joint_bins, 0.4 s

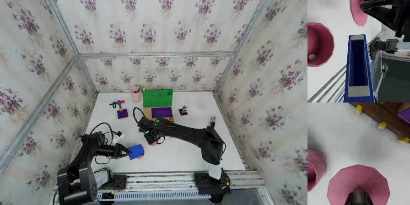R joints 59 113 93 -59 6 26, 226 46 105, 19 10 -98, 54 -84 2, 16. L joints 14 69 34 -79 60 30, 126 185 139, 1 -89 -45, -7 -45 89, 24. Camera -118 48 884, 64 -2 -77, -2 -100 0

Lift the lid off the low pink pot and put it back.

128 128 128 128 128 128 0 132 87 127 162 100 90 0
